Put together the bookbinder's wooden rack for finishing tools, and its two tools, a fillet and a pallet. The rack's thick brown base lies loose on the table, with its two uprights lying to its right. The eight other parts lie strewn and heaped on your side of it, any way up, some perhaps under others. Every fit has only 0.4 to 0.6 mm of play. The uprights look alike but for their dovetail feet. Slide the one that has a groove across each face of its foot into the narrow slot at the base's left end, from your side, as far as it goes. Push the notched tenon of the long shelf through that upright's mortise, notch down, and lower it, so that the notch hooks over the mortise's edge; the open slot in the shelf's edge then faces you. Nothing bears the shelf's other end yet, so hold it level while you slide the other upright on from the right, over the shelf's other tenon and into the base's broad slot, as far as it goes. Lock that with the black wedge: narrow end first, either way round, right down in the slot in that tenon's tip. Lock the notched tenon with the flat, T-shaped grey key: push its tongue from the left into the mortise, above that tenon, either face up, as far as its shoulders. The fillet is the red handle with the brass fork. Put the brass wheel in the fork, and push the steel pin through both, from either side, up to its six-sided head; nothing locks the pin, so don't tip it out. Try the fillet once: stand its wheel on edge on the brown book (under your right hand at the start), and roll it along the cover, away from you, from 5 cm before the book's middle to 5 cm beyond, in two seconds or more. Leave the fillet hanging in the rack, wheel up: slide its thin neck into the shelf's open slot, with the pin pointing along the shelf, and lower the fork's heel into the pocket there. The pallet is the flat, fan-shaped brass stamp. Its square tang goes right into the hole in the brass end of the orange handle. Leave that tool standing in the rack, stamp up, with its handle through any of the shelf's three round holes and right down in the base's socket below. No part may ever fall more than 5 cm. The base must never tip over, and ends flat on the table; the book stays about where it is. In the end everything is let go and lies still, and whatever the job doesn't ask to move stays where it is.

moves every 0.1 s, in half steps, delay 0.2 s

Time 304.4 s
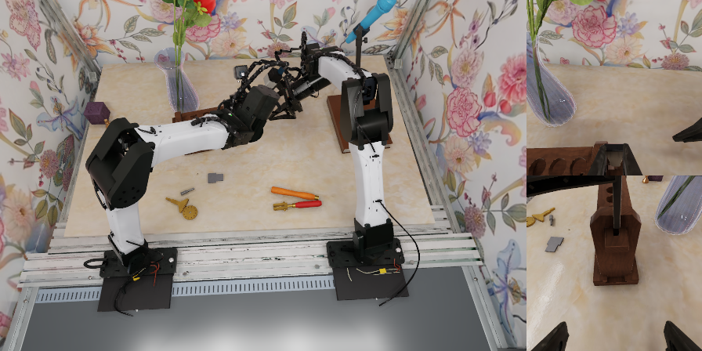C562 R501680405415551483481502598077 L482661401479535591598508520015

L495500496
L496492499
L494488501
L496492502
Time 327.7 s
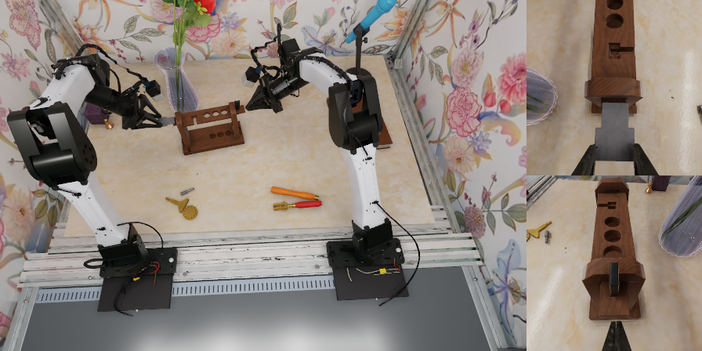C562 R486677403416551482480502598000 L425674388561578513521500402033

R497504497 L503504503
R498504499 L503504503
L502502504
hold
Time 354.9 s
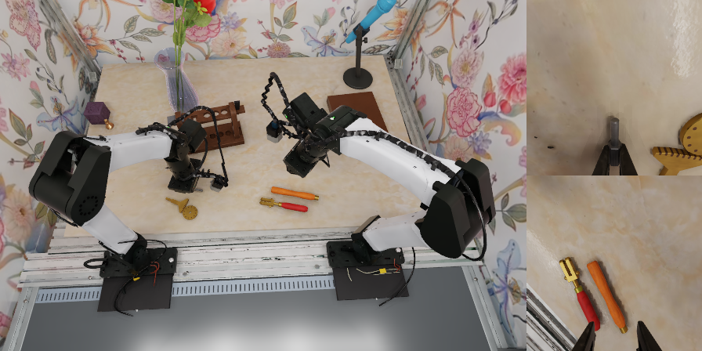C562 R518675351474595519561501580035 L445707349500600499479499402013

R502554447487462471500 L500446497500498497500
R508558444486460470500 L494436485497498482534
R512558442487460468500 L492432475497498466534
R513554443487460468500 L485448459493500458518
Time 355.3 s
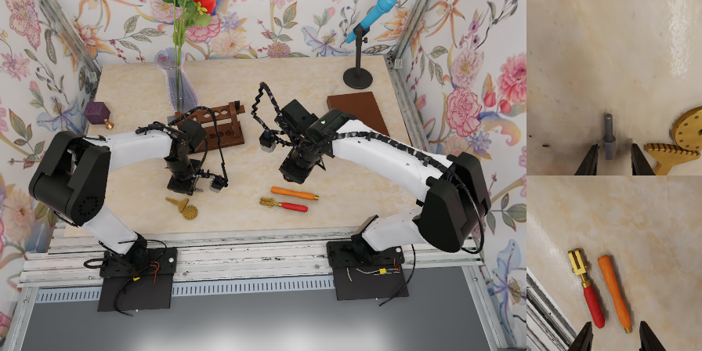C562 R516681345479597511548501588038 L445704348501600498478498402045

R512554445487460468500 L482466443488502456500
R514570455489466470500 L487476437486506454500
R515580463492472475500 L494478445488506456500
R516576474494480482500 L500478456491508461500
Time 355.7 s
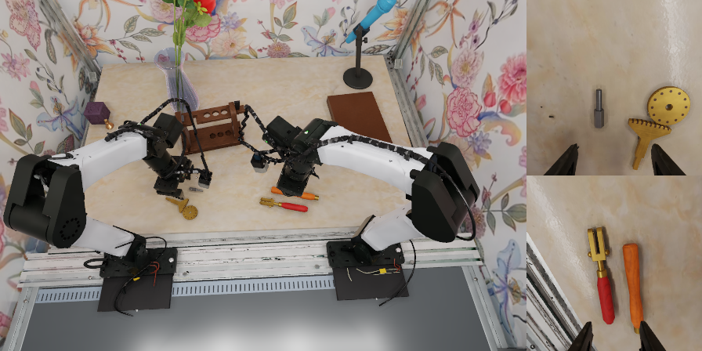C562 R515688337489599502531501595038 L441698343521598496482500402063

R509546486499486489500 L500476456492508460500
R503522497502490494500 L500474453491506458500
R501510498503492497500 L499476457493506465500
R505510497501494496500 L510488464495506472500
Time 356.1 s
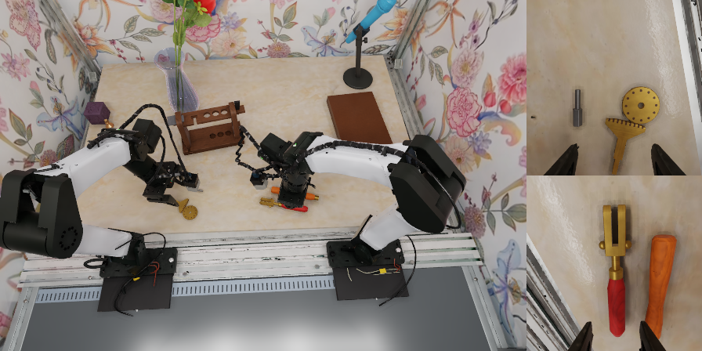C562 R516696335495600499525502597038 L439696337541591491481499402063

R508510494499494494500 L517500470497506479500
R509510492499494492500 L516506474497504482500
R509508492498494493500 L513506485500502484500
R508506494499496494500 L511506493503500487500
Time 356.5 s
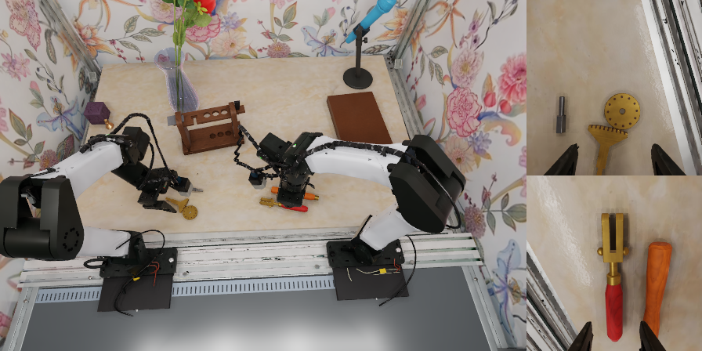C562 R516697335495600500524501597038 L440696332548587487478497402063

R505504497 L509508495502498488500
R504502498 L509508495502498488500
L508506496501498490500
L506502499501498493500
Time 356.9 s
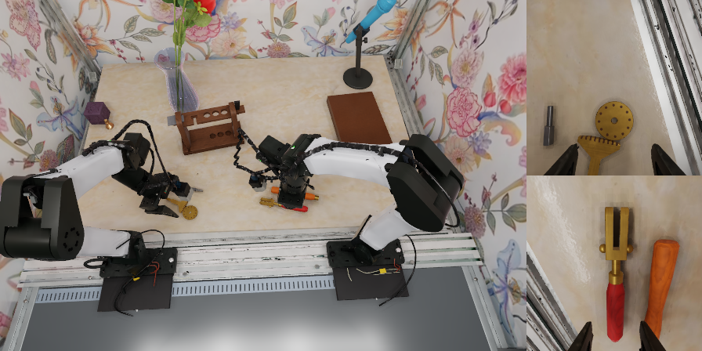C562 R516698334497600500522501598038 L441698331552585487478498402063

L504498501499498494500
L504496501
L503496500
L503496500
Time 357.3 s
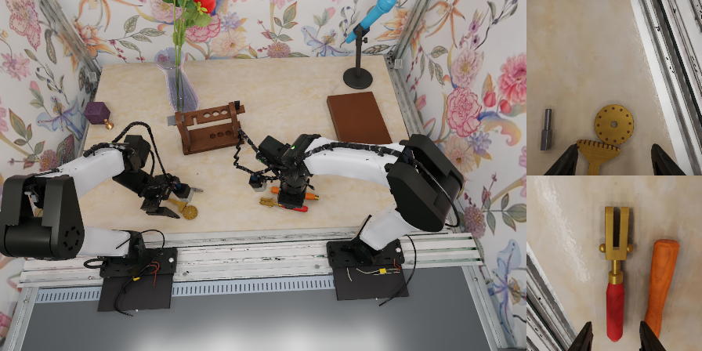C562 R516698334497600500522501598038 L441699331553584487478499403063

L503496500
hold
hold
hold
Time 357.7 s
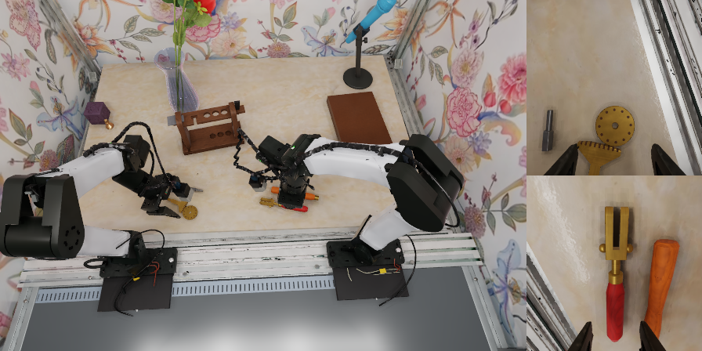C562 R516698334497600500522501598038 L442699331554583487478499402063

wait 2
R501514498497502495500 L505512497
R501526498494504492500 L509524495502500501500
R501532498494504492500 L511528496
R497528500497504495500 L512526502
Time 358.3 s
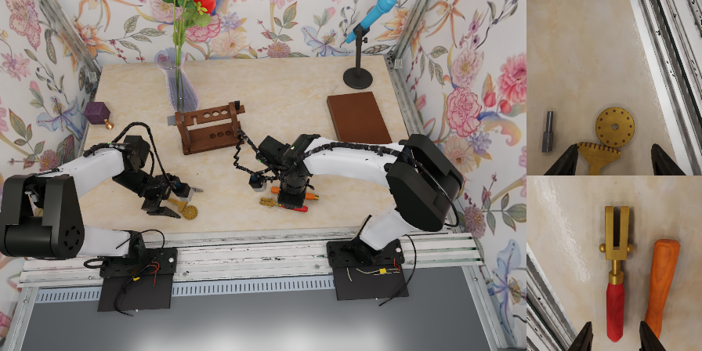C562 R517699334499600498522502598038 L442700330555583487479499402063

R495522503 L512522507
R491520505 L510520506
R491516505 L509514505
R491516505 L509514505
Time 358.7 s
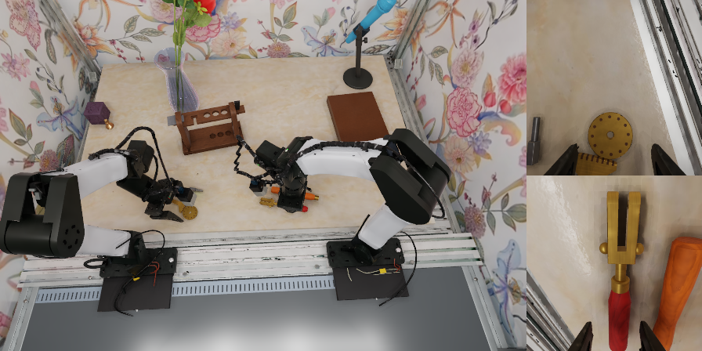C562 R518703333503600496522504597038 L443703329554583487478499402063

R492518506 L512516505
R493520505 L512518502
R492516506 L510514503
R491510508 L508508506
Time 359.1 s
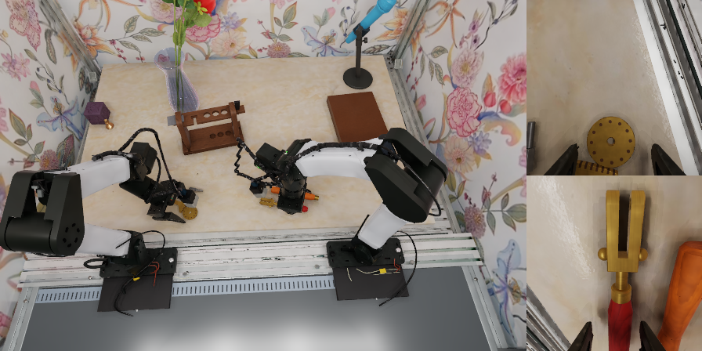C562 R518706333503600496522504597038 L444706329554583487478499402063

R489504507 L506504505
R492504506 L505504504
R493502505 L504504501
R495502503 L504504501
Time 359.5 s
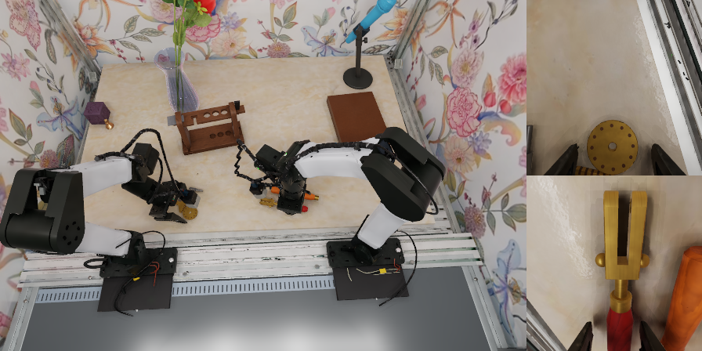C562 R517707333502600496522503597038 L445706330554583488479500402063

R496502502 L503502500
R496502502
hold
hold
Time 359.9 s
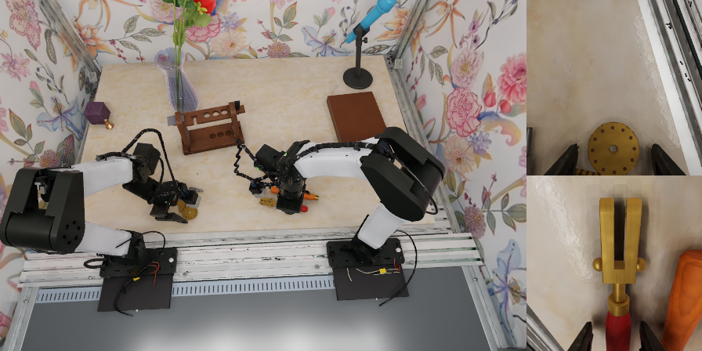C562 R517707334502600497524503597038 L445707330554583488479500402063

hold
hold
R500500500498500499462
R500500500498500499462
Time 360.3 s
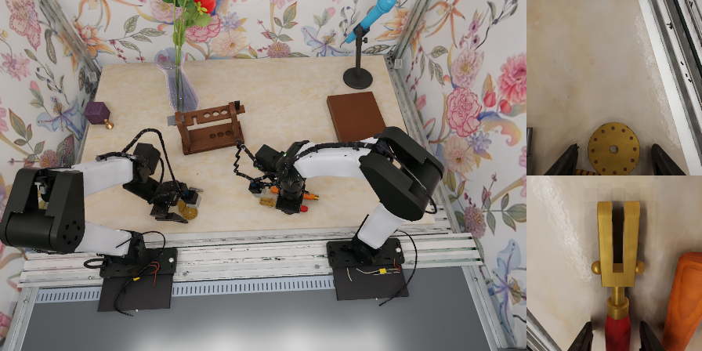C562 R517707334502600497524503597038 L445707330554583488479500402063

R500500500498500499482
R500498500498500499482
R500498500498500499482
R500468500500498500490
R499440502
R497434503
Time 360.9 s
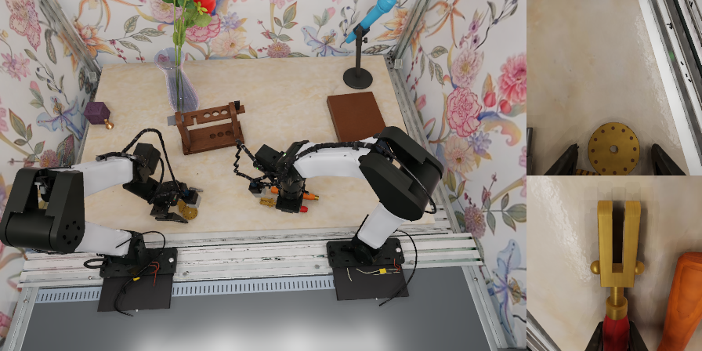C562 R517707334502600496524503597019 L445707330554583488479500402063

R486428517515490510490
R479432525526480516490
R473438532535472521490
R464442540539468525490
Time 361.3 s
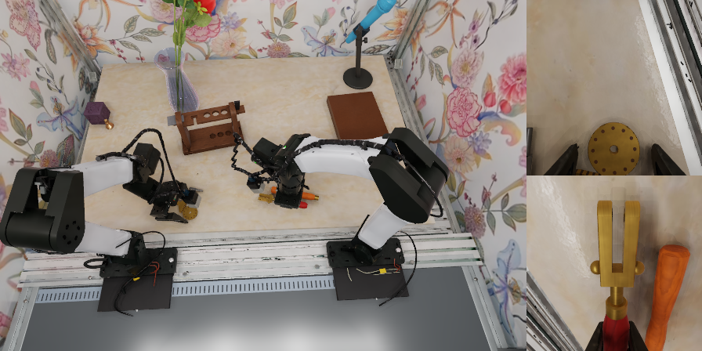C562 R516699335501600500522500598019 L445707330554583488479500402063

R459448546542466527490
R453452550544464529490
R455456548544464529490
R451454550545464530490
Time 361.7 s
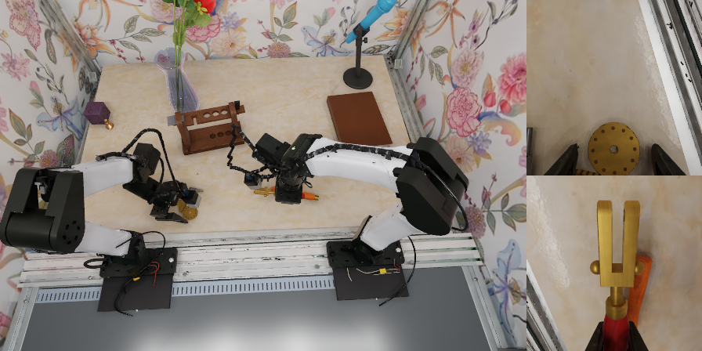C562 R512692340489598517506484599019 L445707330554583488479500402063

R448450553547464531490 L500500500500500500460
R445444553548464533490 L500500500500500500460
R444442555550464534490 L502470501500500500460
R444440555550466534490 L502440501500500500460
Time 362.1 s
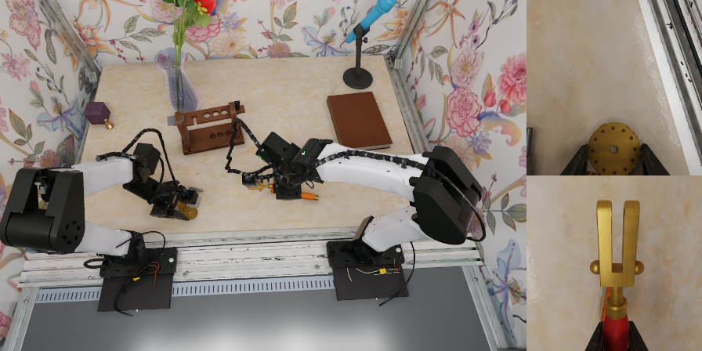C562 R507689344476592529492468594019 L445707330554583488479500402043

R452444546541474529490 L502436504501500498460
R453442547538476529490 L513426513501496498460
R454440545538476529490 L524424509496492499490
R457442545538478529490 L531420510496490499490
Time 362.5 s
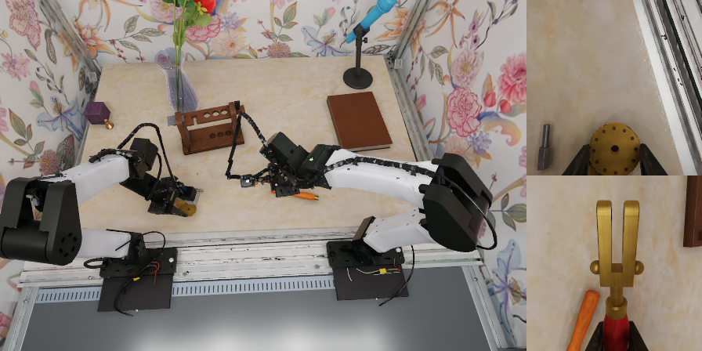C562 R503687348465586537484455588019 L446699331555583490479502402043

R454438542538476532490 L537412518497480497490
R450434541539474535490 L540414521496470499490
R451432540539474535490 L539420522494466498490
R447424542542470537490 L539420528496458499490
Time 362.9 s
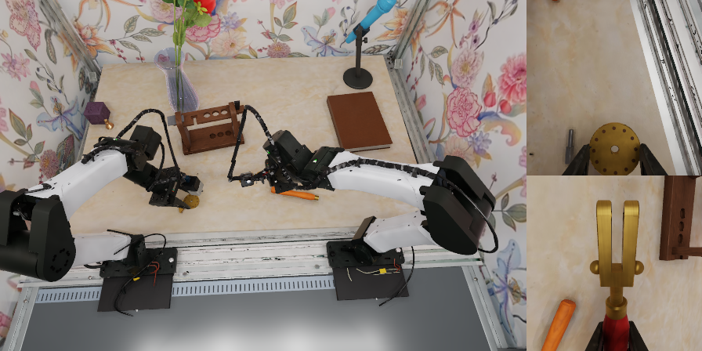C562 R500685352456579543479444580019 L451688332555583492483502401043

R442418545548466540490 L537420531496448499490
R439412548551464542490 L534422534498442499490
R437410547552462544490 L530424538500438500490
R437410547555460543490 L527430543502436501490
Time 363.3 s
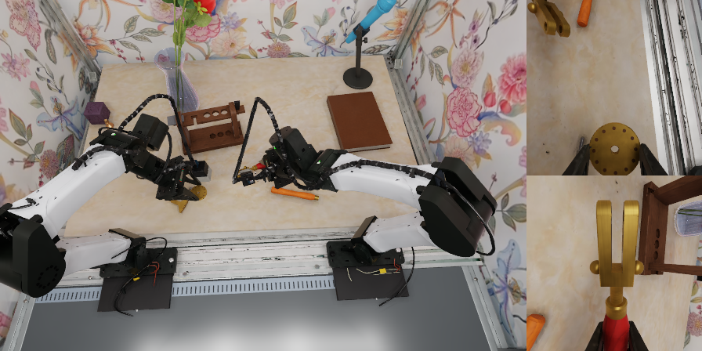C562 R496681357443568547476432569019 L458677333557583499500498400043

R439408545555460543490 L526432547504434501490
R438404542558460543490 L525432552508434499490
R438398540558460543490 L523430553513432497490
R441396537559458544490 L522430555514432496490
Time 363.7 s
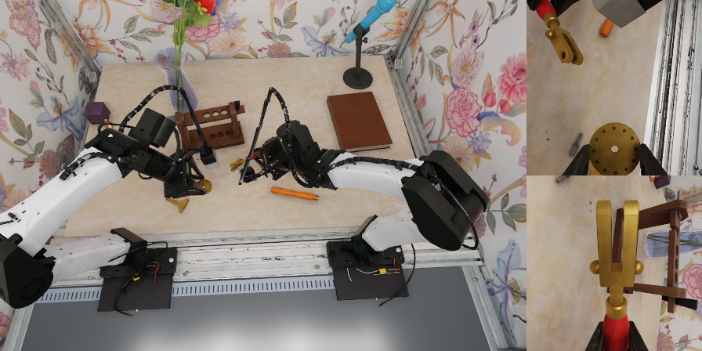C562 R489677364427550546476417551019 L463670334552585510528494404043

R446394536559458544490 L522428555515432494490
R448388535562458544490 L521428556515430494490
R449380533564460545490 L521426556516430493490
R454378527561464543490 L513442553516446493490
